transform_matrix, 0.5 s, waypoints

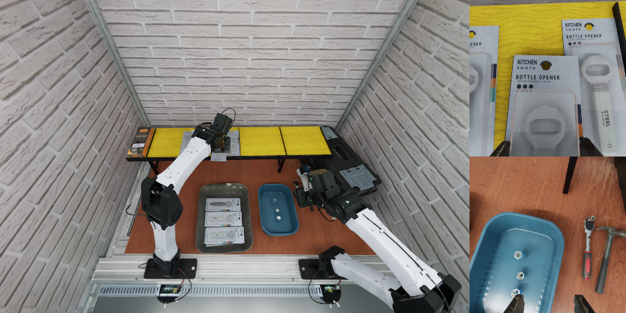R 248 -208 197, 61 16 -78, 27 -96 1, 42. L 452 126 243, 60 -1 -80, -2 -100 0, 50. Camera -124 61 886, 63 -1 -78, 0 -100 1
right matrix: 0.748 0.266 0.607 0.248 0.212 -0.964 0.162 -0.208 0.629 0.007 -0.778 0.197; gripper: 0.042
left matrix: 0.800 -0.022 0.600 0.452 -0.020 -1.000 -0.011 0.126 0.600 -0.003 -0.800 0.243; gripper: 0.050

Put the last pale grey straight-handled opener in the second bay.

right matrix: 0.747 0.267 0.609 0.248 0.210 -0.964 0.164 -0.208 0.631 0.006 -0.776 0.196
left matrix: 0.758 0.026 0.652 0.488 0.011 -1.000 0.027 0.134 0.652 -0.014 -0.758 0.249; gripper: 0.048
